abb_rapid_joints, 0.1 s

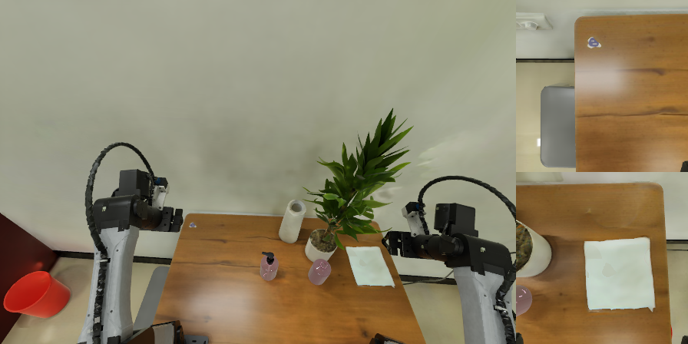R joints -14 70 87 -78 -7 -12, 259 -354 287, 50 0 -86, -1 -100 -1, 89. L joints 12 78 98 -84 5 10, 276 355 303, 45 0 -89, 1 -100 1, 93. Camera -57 74 890, 69 1 -72, 5 -100 3
T_ROB_R: MoveAbsJ [-14.4,69.5,86.5,-77.7,-7.1,-11.7], vmax, fine, tool0;
T_ROB_R: g_MoveTo 88.8;
T_ROB_L: MoveAbsJ [12.1,77.6,98.3,-84.4,5.3,10.3], vmax, fine, tool0;
T_ROB_L: g_MoveTo 93.2;

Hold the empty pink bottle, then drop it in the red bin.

T_ROB_R: MoveAbsJ [-16.9,53.9,68.2,-64.8,-10.1,-9.0], vmax, fine, tool0;
T_ROB_R: g_MoveTo 88.2;
